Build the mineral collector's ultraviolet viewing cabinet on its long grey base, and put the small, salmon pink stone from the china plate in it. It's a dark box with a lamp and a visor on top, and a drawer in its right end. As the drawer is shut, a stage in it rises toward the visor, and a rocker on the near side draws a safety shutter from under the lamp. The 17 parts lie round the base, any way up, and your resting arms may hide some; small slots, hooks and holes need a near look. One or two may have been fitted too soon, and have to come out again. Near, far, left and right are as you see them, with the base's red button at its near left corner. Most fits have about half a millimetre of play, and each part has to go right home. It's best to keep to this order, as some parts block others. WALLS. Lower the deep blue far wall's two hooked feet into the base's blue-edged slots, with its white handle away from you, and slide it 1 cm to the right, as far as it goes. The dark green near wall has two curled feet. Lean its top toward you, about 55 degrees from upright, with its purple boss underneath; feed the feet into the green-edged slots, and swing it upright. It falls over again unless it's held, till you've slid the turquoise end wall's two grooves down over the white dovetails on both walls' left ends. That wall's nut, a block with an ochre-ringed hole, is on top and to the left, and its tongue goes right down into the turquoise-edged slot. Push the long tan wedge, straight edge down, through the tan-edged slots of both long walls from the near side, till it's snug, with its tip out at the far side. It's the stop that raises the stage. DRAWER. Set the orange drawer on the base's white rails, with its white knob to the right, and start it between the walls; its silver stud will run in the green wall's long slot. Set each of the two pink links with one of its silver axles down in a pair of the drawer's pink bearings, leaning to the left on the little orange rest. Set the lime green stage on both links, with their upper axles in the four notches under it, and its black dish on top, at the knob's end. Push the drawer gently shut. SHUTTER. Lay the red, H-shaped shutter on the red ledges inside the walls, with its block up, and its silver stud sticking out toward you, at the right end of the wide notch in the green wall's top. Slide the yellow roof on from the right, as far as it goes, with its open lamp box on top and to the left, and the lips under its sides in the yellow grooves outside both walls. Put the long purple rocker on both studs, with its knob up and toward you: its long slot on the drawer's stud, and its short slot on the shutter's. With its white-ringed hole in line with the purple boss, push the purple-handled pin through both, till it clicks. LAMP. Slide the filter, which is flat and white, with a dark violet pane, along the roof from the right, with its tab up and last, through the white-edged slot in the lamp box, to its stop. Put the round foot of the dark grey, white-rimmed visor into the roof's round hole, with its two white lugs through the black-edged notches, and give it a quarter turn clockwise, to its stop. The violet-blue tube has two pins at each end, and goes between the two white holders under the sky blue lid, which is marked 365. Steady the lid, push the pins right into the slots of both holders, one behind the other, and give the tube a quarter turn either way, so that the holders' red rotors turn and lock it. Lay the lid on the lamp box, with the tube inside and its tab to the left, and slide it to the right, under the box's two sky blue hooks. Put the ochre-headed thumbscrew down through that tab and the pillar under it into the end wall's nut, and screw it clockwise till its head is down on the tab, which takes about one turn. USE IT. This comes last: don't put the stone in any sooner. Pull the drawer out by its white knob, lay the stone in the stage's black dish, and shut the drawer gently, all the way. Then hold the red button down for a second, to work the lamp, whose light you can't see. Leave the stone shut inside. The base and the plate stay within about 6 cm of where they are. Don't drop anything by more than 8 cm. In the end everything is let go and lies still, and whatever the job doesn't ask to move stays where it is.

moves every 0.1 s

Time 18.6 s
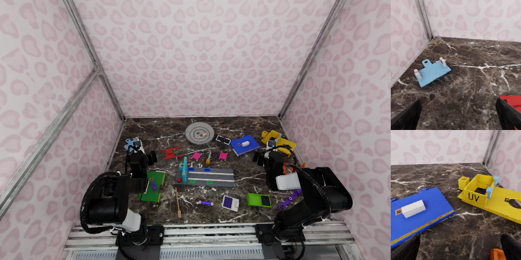C549 R596701379522537590598492480095 L425696378480534592598499522095

R501498506497499500500 L499498505497500500500
R501495512495499500500 L498496510495501500500
R502482524488497500500 L497484520488503501500
R502470532484495500500 L496471528484505501500
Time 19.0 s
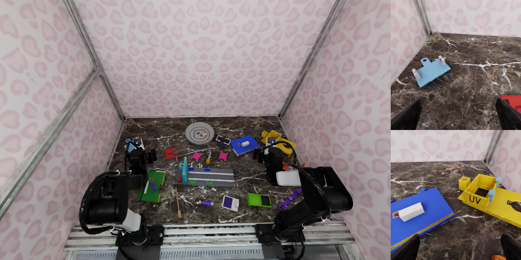C549 R597698385521542588598491481095 L425695382480541589598500521095

R503455523478493501500 L496458520478506501500
R502454507473492502500 L498457506473508500500
R501457480467491504500 L502460480468509499500
R499459461464491505500 L504463461464510498500
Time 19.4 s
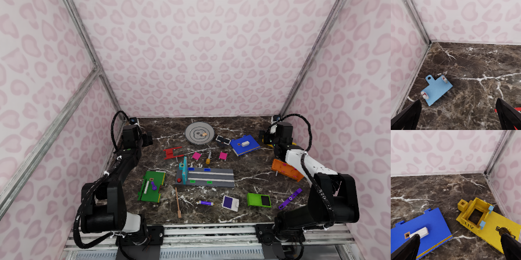C549 R599675393516555582599490487095 L423674389485554583599504516095

R496462441464491506500 L507465442464509497500
R492462429466491507500 L509464431466509496500
R489468421469492507500 L511470424469508495500
R488471420472493507500 L512474423472507495500
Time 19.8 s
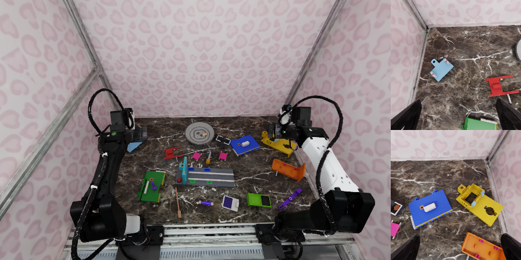C549 R599658380509573568600493494095 L424658375491573567600504508095

R488479427477494507500 L512481431476506495500
R489484436480494506500 L512485439480506495500
R490491449485495505500 L509490452485504496500
R491494462489496504500 L507492463490503497500
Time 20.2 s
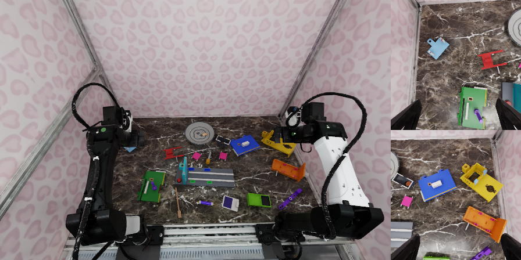C549 R597652365503583556600498498095 L427653361496584554600502504095

R492497474493497503500 L505494475494502498500
R494496483496498502500 L503494484497502498500
R496494488 L502492490
R497492492 L501491493
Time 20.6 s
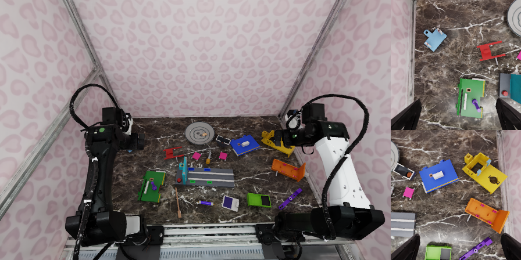C549 R597653361501586551600499499095 L427654357498587549600501503095

R497491493 L502490495
R497491494 L501491495
R497493495 L501492496
R498496496 L501495497
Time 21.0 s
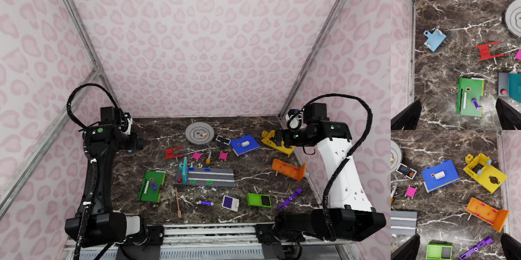C549 R596651359500586552600500500095 L428652356499587550600500502095

R499499498 L501497498
hold
hold
hold
L506507503498498495500
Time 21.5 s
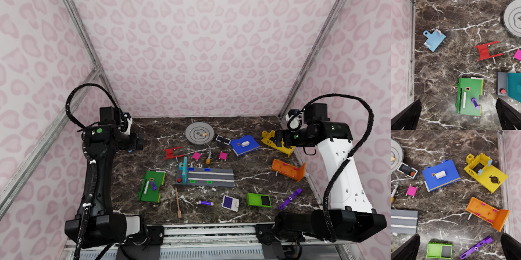C549 R596651359500586551600500500095 L428651356500586550600500501095

L513515504496496489500
L528533507487489475500
L541552509479482462500
L550565506469475453500
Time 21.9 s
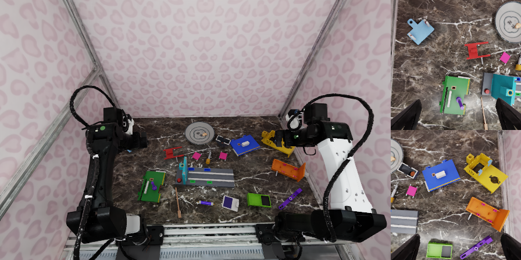C549 R596651359500586551600500500095 L434659357514589542597479513095

L556567501463472449500
L557555497460468451460
L557547494458466452460
L556539490454465456462
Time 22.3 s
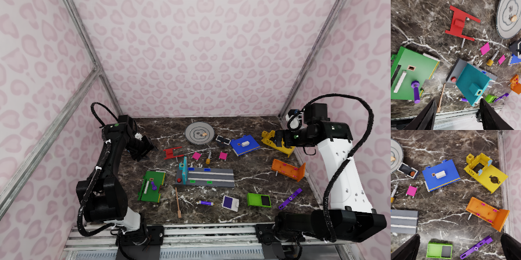C549 R596651359500586551600500500095 L449676357547586518570451552052

L554535487450465458483
L550529486447466461491
L546525484445467463500
L539518485448471469500
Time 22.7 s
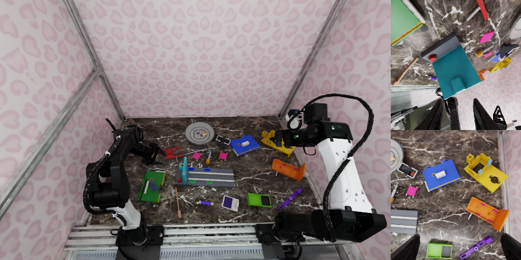C549 R596651359500586551600500500095 L462685354573569502531465589040

L533513486452475473500
L525507489463482480500
L519506490470487485500
L514505491478492490500
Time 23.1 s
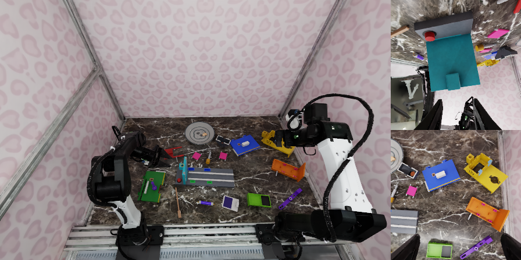C549 R596651359500586551600500500095 L467687353584555498510488599040

L511505491483495493500
L508507490487497495500
L507508489488498496500
L506508489489499496500
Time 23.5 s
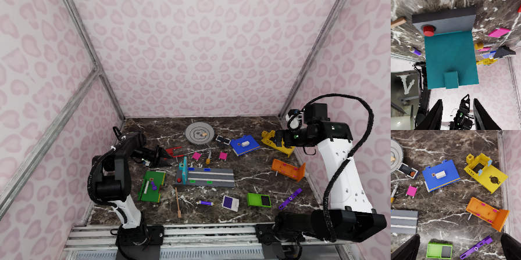C549 R596651359500586552600500500095 L468686353585552498507492599040

L506507490489499497500
L505506491490500497500
L504504492493500498500
L502502494495500499500
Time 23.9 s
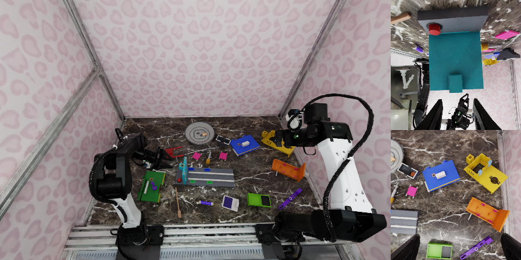C549 R596651359500586552600500500095 L470688352587550495507499600040

L501500496
L500499498
hold
hold
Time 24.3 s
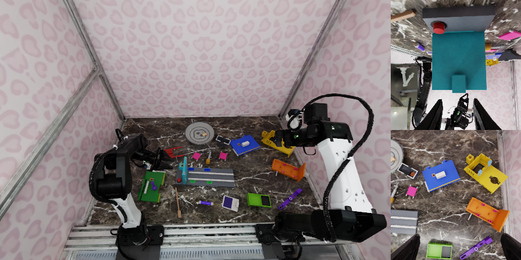C549 R596651359500586552600500500095 L470688351587549494506501600040

hold
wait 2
L506503501
L512507501
L517510501
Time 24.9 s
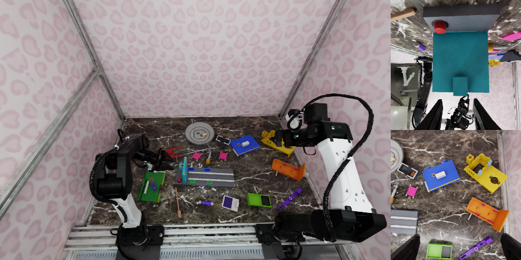C549 R596651359500586552600500500095 L472690350587549492508503600040

L516511502503499500500
L514508506505498500500
L510503508506498500500
L508499509507498500500
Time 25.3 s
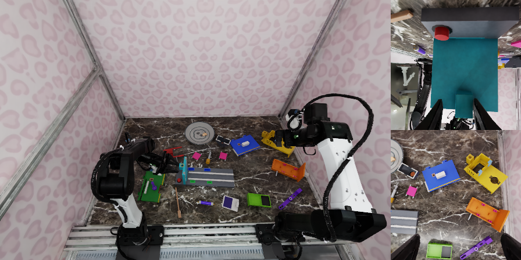C549 R596651359500586552600500500095 L476694349586550491508505600040

L508497508507499499500
L508498506506499499500
L506498505506499499500
L506498505506499499500
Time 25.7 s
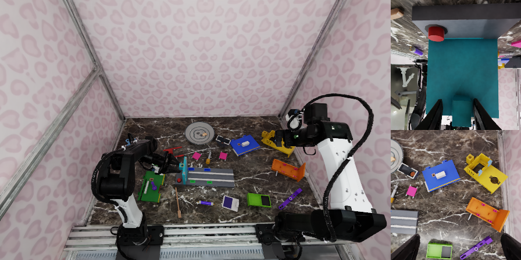C549 R596651359500586552600500500095 L479695349586550491508504600040

L507497505506499500500
L506496505506499500500
L504495505506499499500
L501494505506499499500
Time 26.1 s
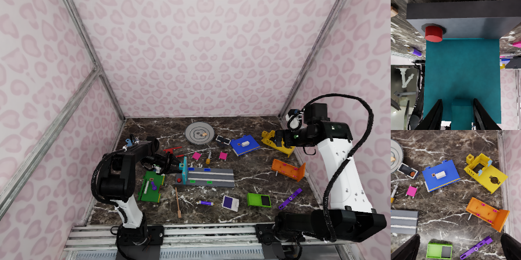C549 R596651359500586552600500500095 L480696349586550492507504600040

L500494505505499499500
L500494505505499499500
L500494505505499499500
L500495504505499500500
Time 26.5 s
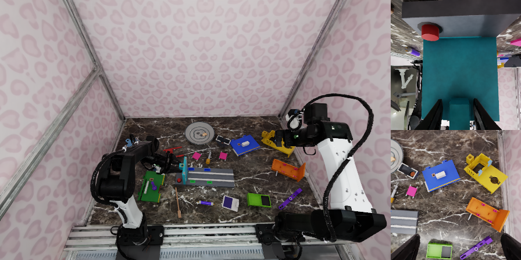C549 R596651359500586552600500500095 L480695350587550493507502600040

L500496502503500500500
L500499501
hold
hold
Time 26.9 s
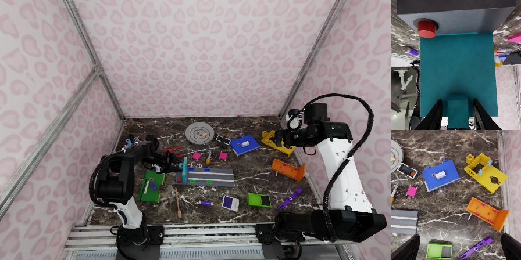C549 R596651359500586552600500500095 L480694350587550495507500600040

L500501501500500500460
L500501501500500500460
L500501501500500500479
L499501500500500500478
L499501500500500500478
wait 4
L500497500
L499494501
L499488501
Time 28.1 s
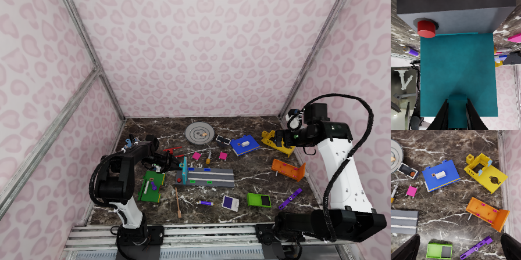C549 R596651359500586552600500500095 L480694350587550494507500600022

L498482501
L499473501
L499467500
L499468499
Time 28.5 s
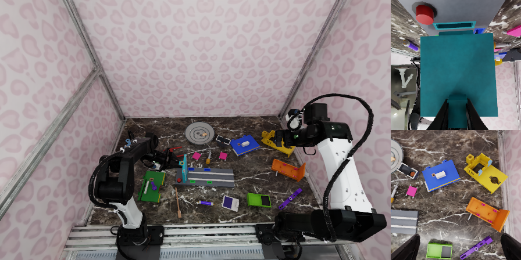C549 R596651359500586552600500500095 L480689351587550494507500600022

L499472498
L499481497
L499487497
L499489498
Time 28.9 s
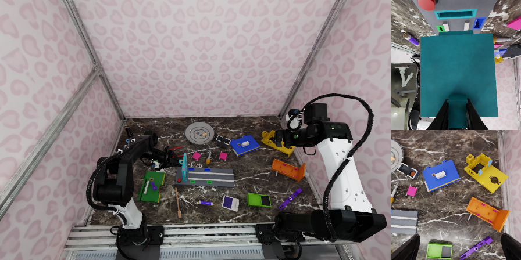C549 R596651359500586552600500500095 L480686350587550493507501600022

L499489500
L499490501
L499493501
L499498500
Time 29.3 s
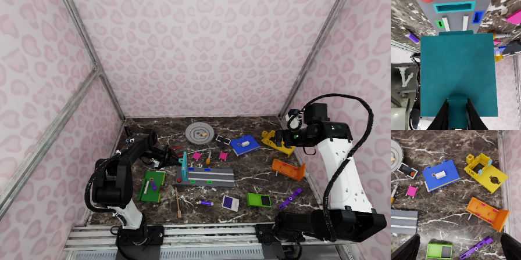C549 R596651359500586552600500500095 L480683350587550494507500600022

hold
hold
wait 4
R495506497500496502500 L496499504506501504490
R490512494499493505500 L493497507512503507490
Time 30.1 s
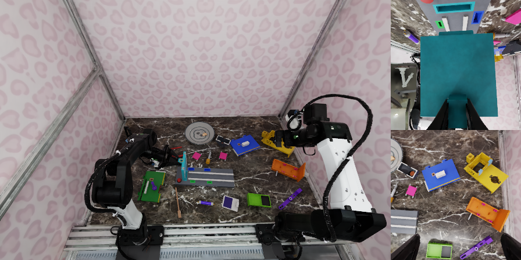C549 R596652359500586551600500500095 L480683351587550494507499600022

R476527486500485512500 L481490515526509517490
R463533478503478518500 L471484523538514525490
R451537470508471524500 L460480526545520534490
R443535468512468529500 L452482525546523540490
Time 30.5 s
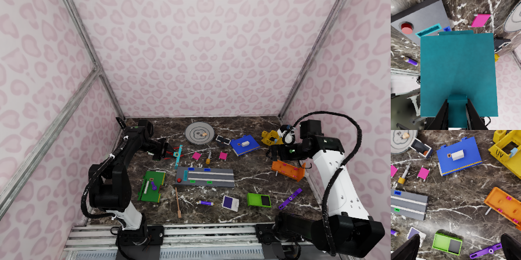C549 R587669349477587544597518516095 L472676358574567506523466591022

R442530469516468530500 L445496524544525545490
R442525470519469531500 L438508526542526549490
R449514475521473528500 L435532530537525551490
R456506479521477526500 L434548536534525552490
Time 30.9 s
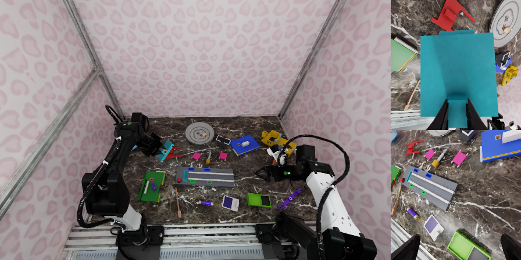C549 R573683338444572541582541540095 L457678363544587522560453564022

R467496487519482520500 L433563538531523552490
R475491491516487516500 L432567539529522552490
R484487496512491511500 L433556537528520551490
R489487498509493507500 L435544536528519550490
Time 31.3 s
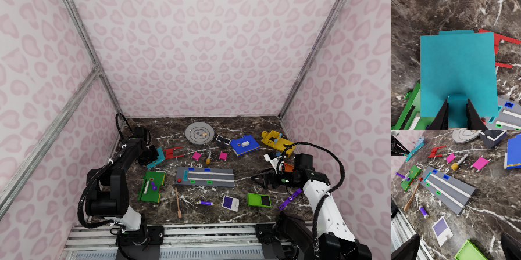C549 R568685335432560542572545552095 L440702365512595530589477540022

R492488499507495505500 L448532534524514540490
R493490498505496504500 L459525532521509531490
R494491498504497504500 L473513531518505521490
R494492497503497504500 L481511528514502514490
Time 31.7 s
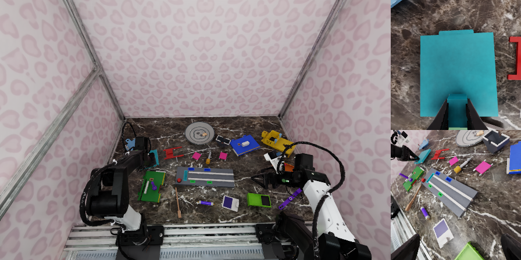C549 R567683335430557543570545556095 L432712368494591541596495527022

R495494497502498503500 L486506523510500510490
R496496498 L489503518508499507490
R498498498 L490500514507498506490
L491501512505498506490
